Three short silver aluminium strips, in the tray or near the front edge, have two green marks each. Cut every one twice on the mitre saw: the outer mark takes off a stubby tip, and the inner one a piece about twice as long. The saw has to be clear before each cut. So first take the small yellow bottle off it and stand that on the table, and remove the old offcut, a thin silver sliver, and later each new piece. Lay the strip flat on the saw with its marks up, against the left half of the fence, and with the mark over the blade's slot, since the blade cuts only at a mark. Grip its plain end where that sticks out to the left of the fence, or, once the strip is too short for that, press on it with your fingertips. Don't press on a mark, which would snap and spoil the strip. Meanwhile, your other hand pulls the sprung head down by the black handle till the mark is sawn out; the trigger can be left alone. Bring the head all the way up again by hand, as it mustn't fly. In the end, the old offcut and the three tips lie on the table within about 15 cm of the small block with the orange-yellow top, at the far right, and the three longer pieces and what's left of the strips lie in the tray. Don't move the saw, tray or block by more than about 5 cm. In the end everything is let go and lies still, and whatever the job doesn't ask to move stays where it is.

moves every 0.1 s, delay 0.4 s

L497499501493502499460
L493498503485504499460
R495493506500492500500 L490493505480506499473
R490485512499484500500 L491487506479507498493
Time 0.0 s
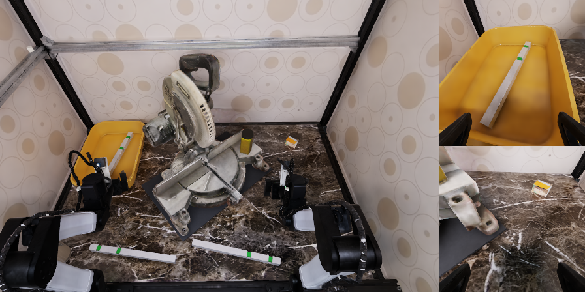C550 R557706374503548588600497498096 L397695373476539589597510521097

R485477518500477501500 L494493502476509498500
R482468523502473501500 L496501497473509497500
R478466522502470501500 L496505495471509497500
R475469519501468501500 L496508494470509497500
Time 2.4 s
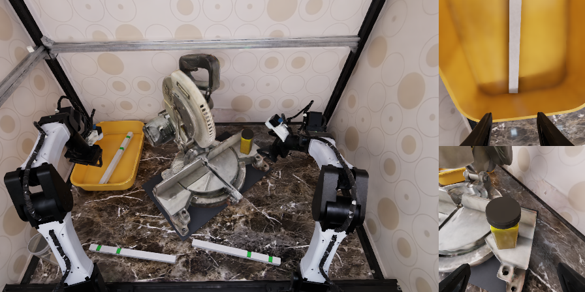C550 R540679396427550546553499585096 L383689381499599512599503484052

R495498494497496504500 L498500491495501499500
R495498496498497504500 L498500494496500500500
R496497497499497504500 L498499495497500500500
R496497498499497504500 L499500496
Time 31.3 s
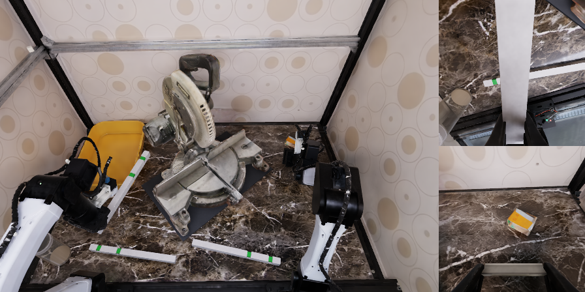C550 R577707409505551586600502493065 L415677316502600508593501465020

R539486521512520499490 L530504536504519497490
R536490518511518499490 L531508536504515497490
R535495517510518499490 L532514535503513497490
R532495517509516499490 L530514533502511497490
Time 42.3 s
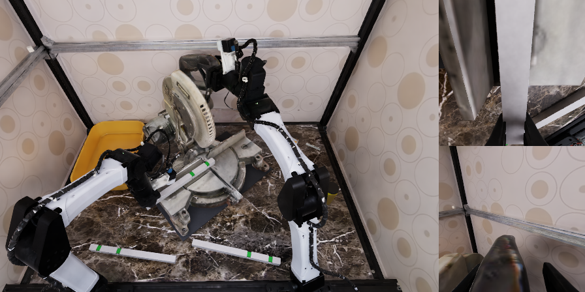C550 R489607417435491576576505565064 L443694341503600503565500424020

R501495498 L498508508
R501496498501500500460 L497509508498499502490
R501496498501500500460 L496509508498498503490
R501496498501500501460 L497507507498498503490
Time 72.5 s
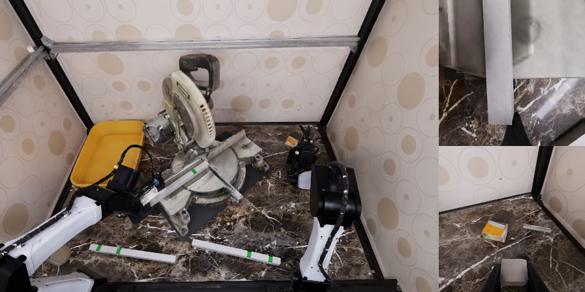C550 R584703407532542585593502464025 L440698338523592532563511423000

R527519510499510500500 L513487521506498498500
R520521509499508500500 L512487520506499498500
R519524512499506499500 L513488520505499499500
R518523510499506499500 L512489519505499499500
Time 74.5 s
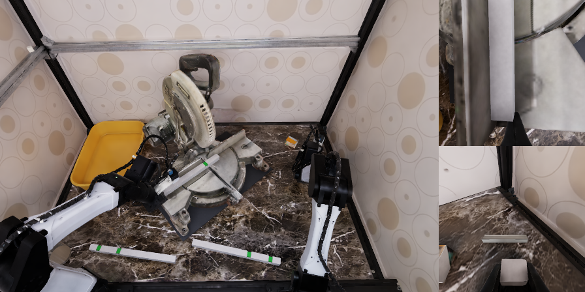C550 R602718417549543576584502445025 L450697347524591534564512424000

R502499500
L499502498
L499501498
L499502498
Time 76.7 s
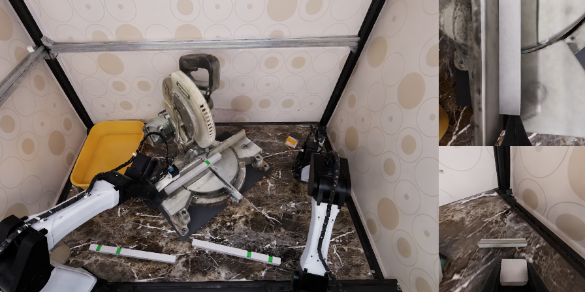C550 R604719418551541576583502444028 L451695350524590537565514425000

hold
R493489492
R487478485500499500500
R483472480
R479457482503496499500
R472447489506493499500
R467449490506490499500
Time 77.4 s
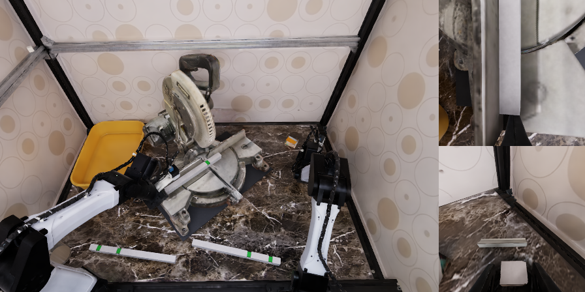C550 R604719417551542575583502444041 L451695350524590537565514425000

R463454492506488500500
R462458492505486500500
R461459492505485500500
R470469493503488499500
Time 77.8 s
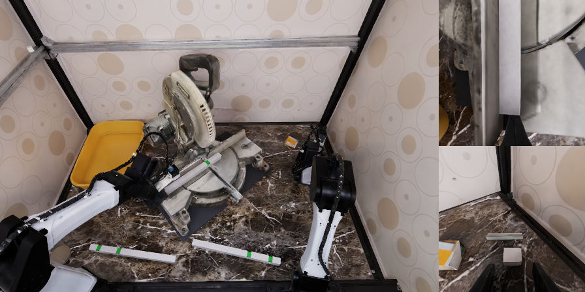C550 R599710412549540577584503446041 L451695350524590537565514425000

R469469493503488499522
R467469492502487499522
R461466490502485499512
R468471492502488499500
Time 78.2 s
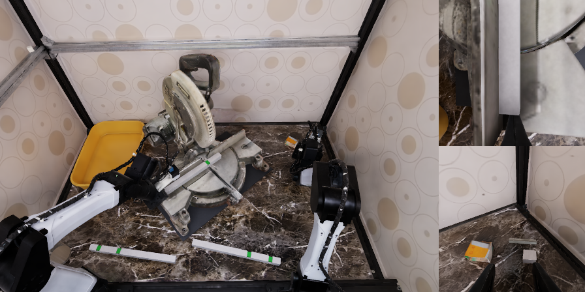C550 R591697410540535585589507455041 L451696350524590537565514425000

R468469492503487498500
R467472490502487498500
R462468488502485498500
R468473490502488499500
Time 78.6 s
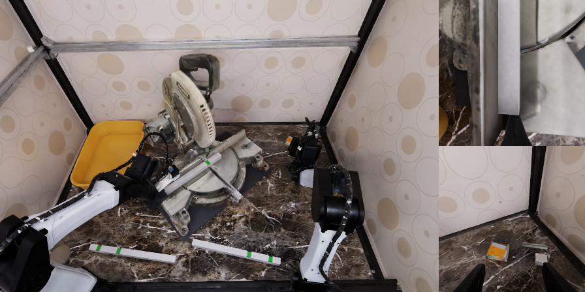C550 R583688409532531590593510464063 L451696350524590537565514425000

R468471489503487499500
R467472489502487499500
R462469487502485498500
R468474489502488498500
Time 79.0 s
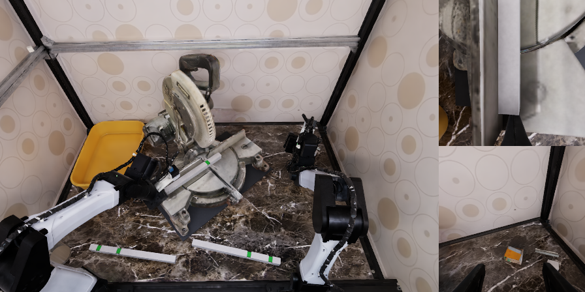C550 R576679408523526594596511474064 L451696350524590537565514425000

R468471489503488498500
R468470489503487498500
R463464488504485498500
R470466490504488498500
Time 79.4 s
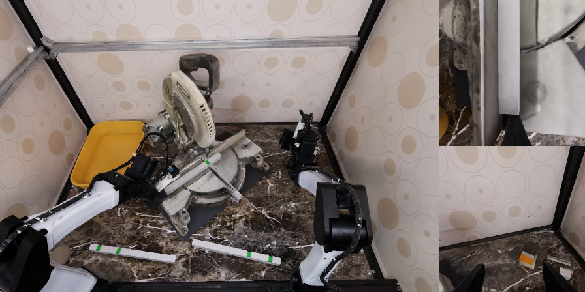C550 R568671407513522597598512484064 L451696350524590537565514425000

R469460491506488498500
R467458491506487499500
R462454489507485499500
R470461489506488498500
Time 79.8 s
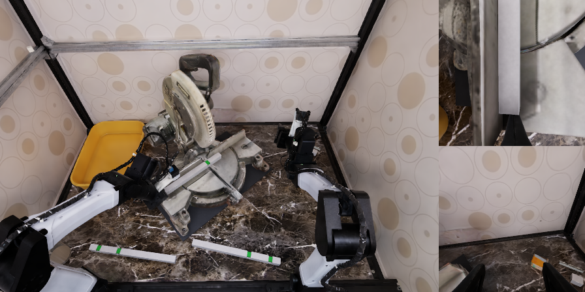C550 R561665405503520598599512494064 L451696350524590537565514425000

R470459489506488498500
R469459488506487498500
R463455487506485498500
R470462487506488498500
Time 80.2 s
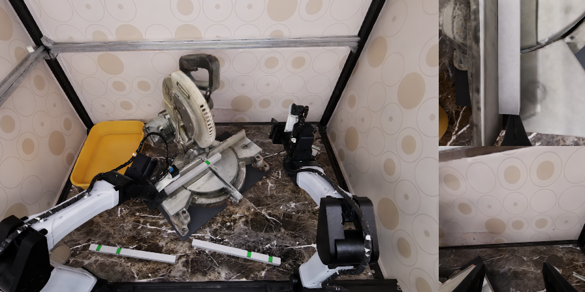C550 R553656404493516599599513505064 L451696350524590537565514425000

R469460486506488498500
R469460486506487498500
R464455485507485499500
R471462486506488499500
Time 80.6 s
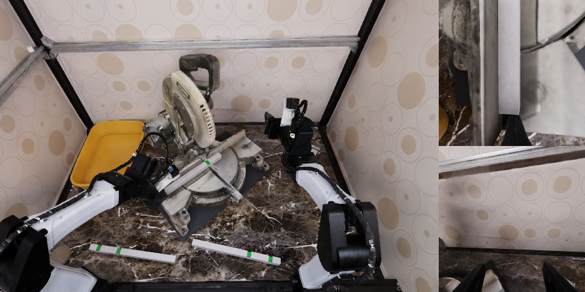C550 R545647403483511598598513515064 L451696350524590537565514425000

R470461484506488499500
R469460483506487498500
R464454483507485498500
R472461484506488498500
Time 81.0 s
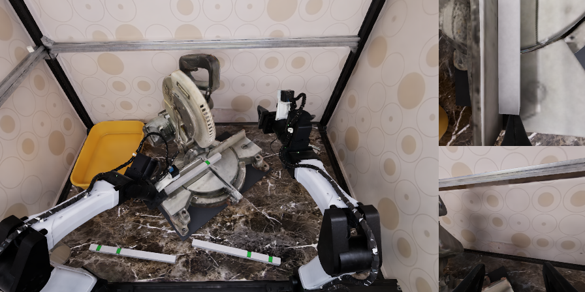C550 R538638402473507596596512526064 L451696350524590537565514425000

R472464483506488498500
R470467484505488498500
R464462483506486498500
R471468485505488498500
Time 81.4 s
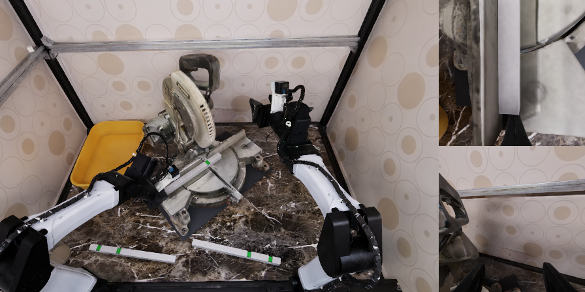C550 R530628401464501593593511536064 L451696350524590537565514425000

R471472487504488498500
R470478490502488498500
R464474491503486497500
R459474496503486497500
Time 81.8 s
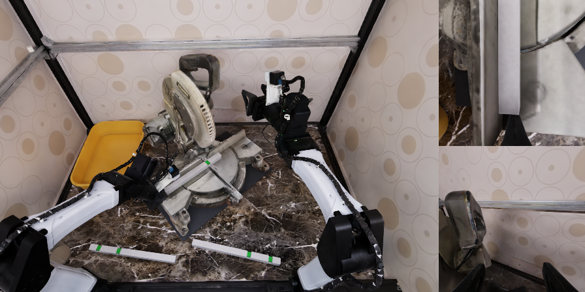C550 R523617398454495589588508546064 L451696350524590537565514425000

R457477501503487497500
R459483505502489497500
R461495513500492497500 L499493500
R463502520498495497500 L498485499
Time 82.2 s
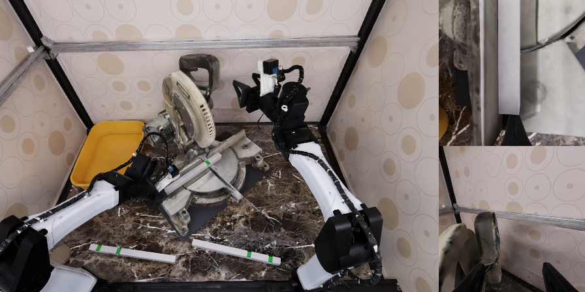C550 R515608397446490583583506555064 L451696350524590537565514425000

R467505522498496498500 L498480499
R468507524498498498500 L508476508
R469506526498499498500 L518476518
R476503519 L518483518
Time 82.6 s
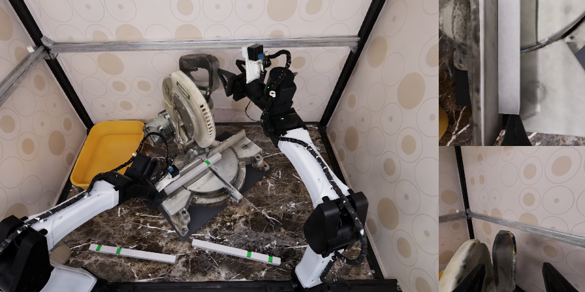C550 R503601401438486577578503563064 L451695349524590537565513425000

R480503514 L523496521
R484505511 L524504522497499502500
R488501507 L522504521
R490502502 L517508519
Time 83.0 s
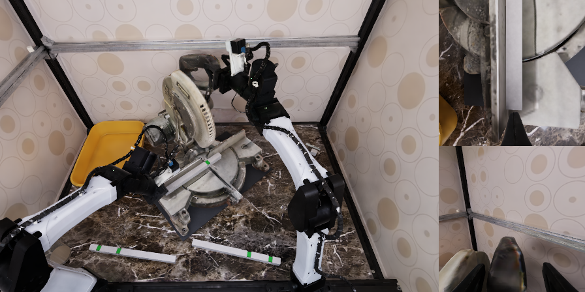C550 R493602411435487575576503565064 L453688352525589539565514425000

R493504498 L512512516
R494502497 L507514512499498502500
R494501496 L504513509499498503500
R494501496 L501510506499498503500
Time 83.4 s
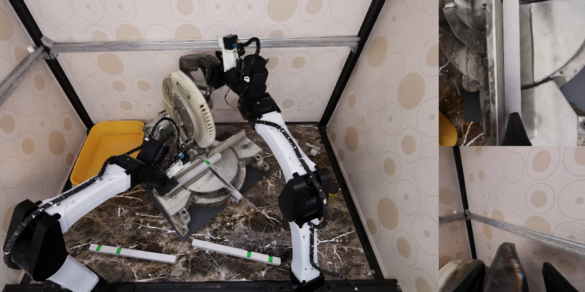C550 R489603416436487575576504565064 L460688358526590536563513424000

R495502497 L499511504498498503500
R497501498 L498514503497498504500
L497517502496498504500
R501498499 L496518501496498505500
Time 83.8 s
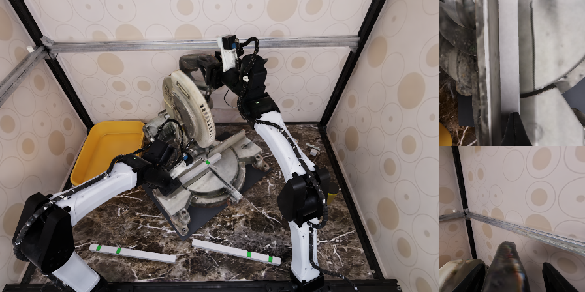C550 R489603416436488576576504565064 L461692358524591534563511424000

R501498499501500500494 L496521499495498505500
R501498499501500500494 L495523498494498506500
R501498499501500500488 L494526497494498506500
R501497499501500500488 L494526497494498506500
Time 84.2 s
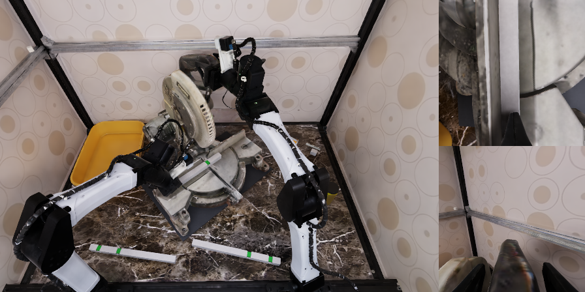C550 R488604415435490576576503565064 L461692358524591534564511424000

R501498499501500500488 L494526497494498506500
R501498499501500500488 L494526497494498506500
R501498499500500500488 L494526497494498506500
R501498499500500501488 L494526497494498506500
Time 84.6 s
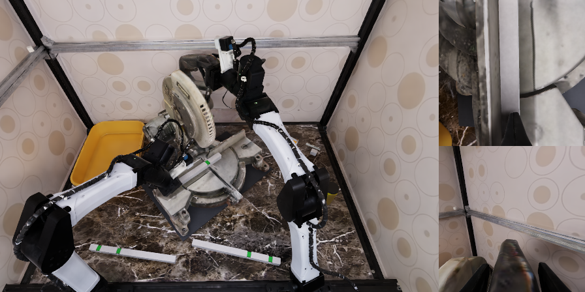C550 R488604415435490576576503565051 L461692358524591534564511424000

R501498500500500501488 L494526497494498506500
R501498500500500501494 L494526497494498506500
R501498500500500500494 L493526497494498506500
R501498500500500500494 L493526497494498506500
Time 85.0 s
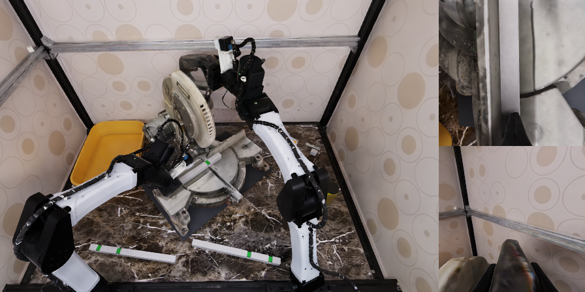C550 R487604415435490575576502565037 L461692359524591534564511424000

R501498500500500500504 L494526497494498506500
R501498500 L494526497494498506500
R501498499 L494526497494498506500
R500498499 L493526497494498506500
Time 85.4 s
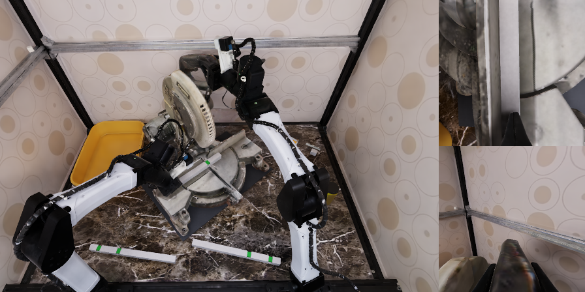C550 R487604415435490575576502565037 L461692359524591534564511424000

R510487495502501501500 L493526497494498506500
R520477491504503502500 L493526497493498506500
R528467486506504502500 L494526497493499506500
R536457481507505503500 L494526496494499506500
R537463480506505502500 L494526496494499506500
R538469478504504502500 L494526496494499506500
R540478475503504501500 L494526496493499506500
R541485474501504500500 L494526496493499506500
R542493474499504500500 L494526496493499506500
R541501476498504499500 L494526496493499506500
R541505475497503499500 L494526496494499506500
R541509476496503499500 L494526496494499506500
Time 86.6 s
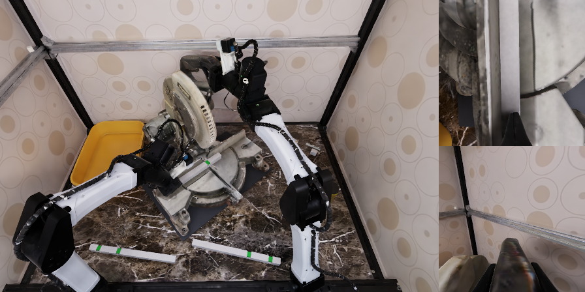C550 R489605413436490576576503565037 L462692359524591534564511424000

R541512475496503498500 L494526496494499507500
R541514474496503498500 L494526496493499506500
R541517473496503498500 L493526497493498506500
R540519473496503498500 L493526497493498506500
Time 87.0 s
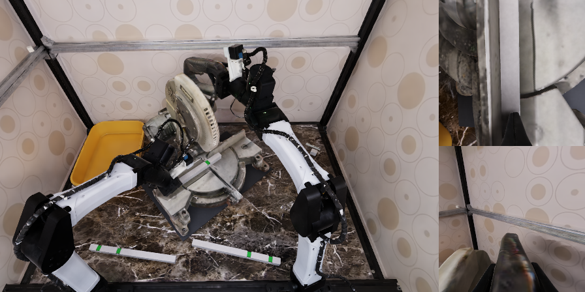C550 R494606407436490576576504564037 L462692359524591534564511424000

R540522472495503498500 L494526496493499506500
R540525472495503498500 L494525496493499506500
R540529470495503498500 L495526496493499506500
R540532469495503499500 L494526496494499506500
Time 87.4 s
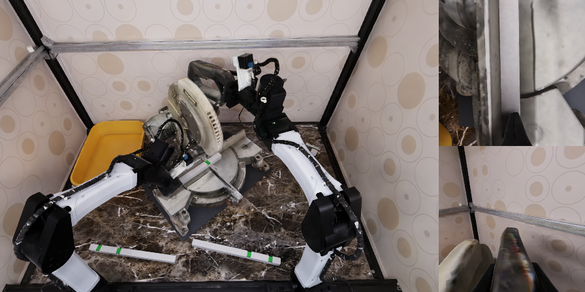C550 R500609400436490576576504565037 L462692359524591534564511424000

R540536469494503499500 L494526496494499507500
R539539469494503499500 L494526496493499506500
R538542470493503499500 L494526496493499506500
R538545470493503500500 L493526496493498506500
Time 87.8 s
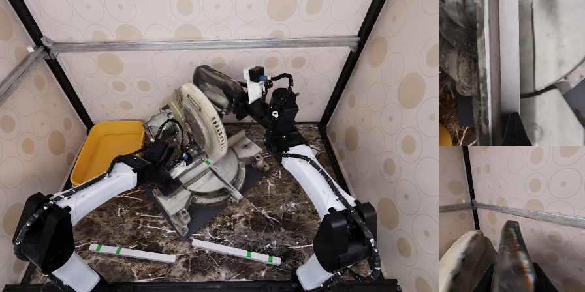C550 R507614391435490575576503565037 L462692359524591534564511424000

R531539478493503500500 L494526496493499507500
R530541479493504500500 L494526496493499506500
R530544479493504500500 L494526496493499506500
R530545479492504501500 L494526496493499506500
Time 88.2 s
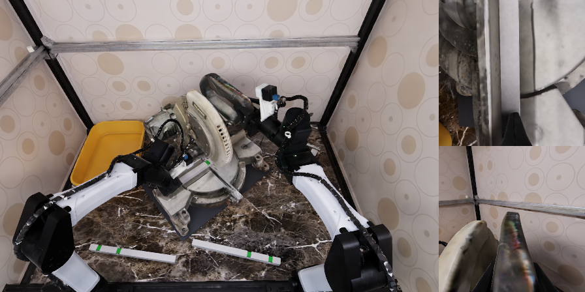C550 R514621382435490575575503566037 L462692359524591534564512424000

R530549478491504501500 L494526496494499506500
R528549480491504501500 L494526496494499507500
R527549481491504501500 L494526496493499506500
R524542486491504501500 L493526496493499506500
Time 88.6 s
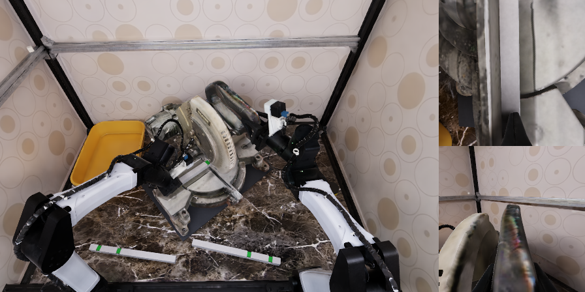C550 R520628375435490575575502566037 L462692359524591534564512424000

R521539488491504502500 L493526496493498506500
R520538490491504502500 L494526496493499507500
R520538490491504502500 L494526496493499507500
R519537491491504502500 L494526496493499506500
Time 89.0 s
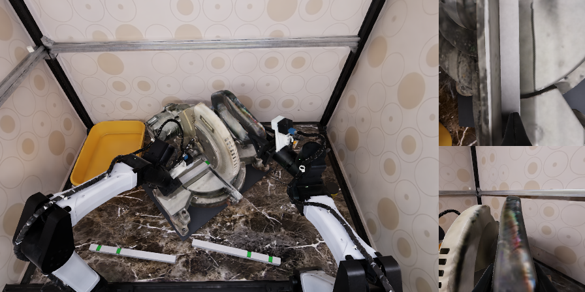C550 R524637369435490575575502566037 L462692359524591534564512424000

R518535492490504502500 L494525496493499506500
R518534493490504502500 L494526496493499506500
R518535493490504502500 L494525496493499506500
R518535492490504502500 L494526496494499507500
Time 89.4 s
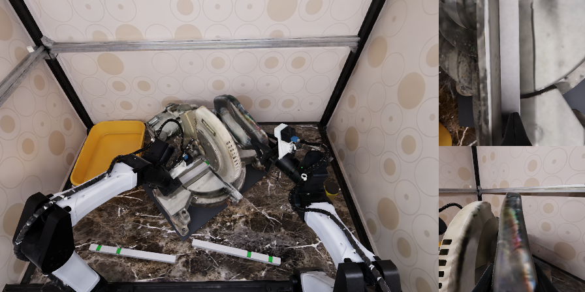C550 R526641367435489575575502566037 L462692359524591534564512424000

R518535492490504502500 L494526496494499507500
R517532494490504502500 L494525496493499506500
R516529495490504502500 L493526496493498506500
R515527496490504502500 L493526496493498506500
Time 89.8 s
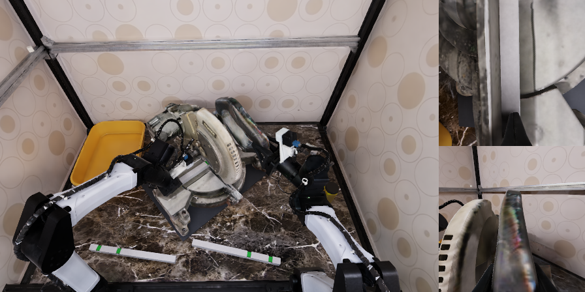C550 R527643366435489575575502566037 L462692359524591534564512424000

R515527496490504502500 L494526496493499506500
R515527496490504502500 L494525496493499506500
R515527496490504502500 L494526496493499506500
R515527496490504502500 L494526496493499506500
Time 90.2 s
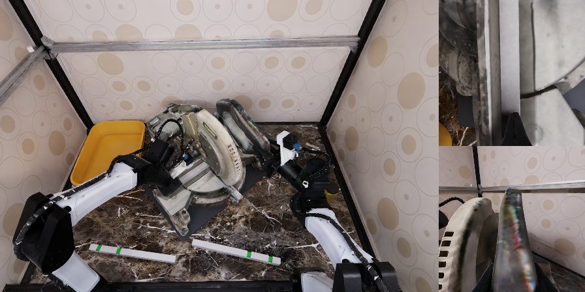C550 R528645365434489575575502566037 L462692359524591534564512424000

R515527496490504502500 L494526496493499507500
R516530494491504502490 L494525496494499507500
R517533492493504503490 L494526496493499506500
R517531492494504503490 L493526496493498506500
R516527493494504503490 L493526496493499506500
R515522495495504503490 L494525496493499506500
R515521494496504503490 L494526496493499506500
R515521494498504504490 L494526496494499507500
R515520493499504504490 L494526496494499507500
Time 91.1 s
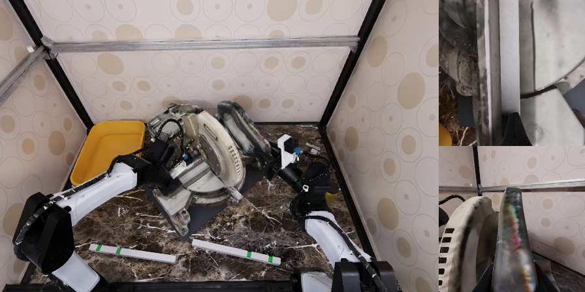C550 R529647364435488575575502566037 L462692359524591534564512424000

R515520493498504504490 L494525496493499506500
R515520493498504504490 L493526496493498506500
R515522493498504504490 L494526496493499506500
R515523492498504504490 L494526496493499506500
